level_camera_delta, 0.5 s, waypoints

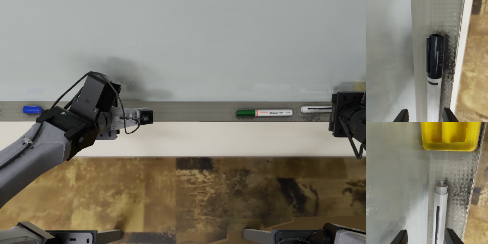R 382 730 266, 10 83 55, 3 55 -84, 41. L -171 739 254, 5 89 46, 1 46 -89, 38. Camera 787, 1 96 29, 100 -1 0

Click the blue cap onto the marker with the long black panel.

R500500500500500500501 L305482494510492506503
